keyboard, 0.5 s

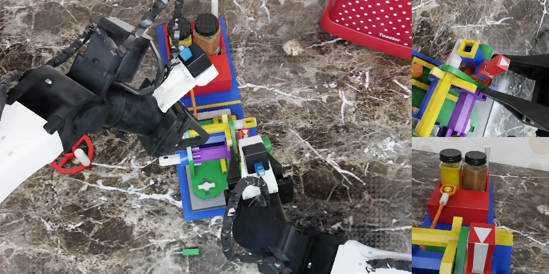R 60 713 247, -18 25 95, 98 -7 21, 39. L -21 644 257, 70 71 5, 45 -38 -81, 31. Camera 853, -1 93 36, 100 1 0

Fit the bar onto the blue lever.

R> d5 s11 e1 L> a103 f17 w67 q12 j13
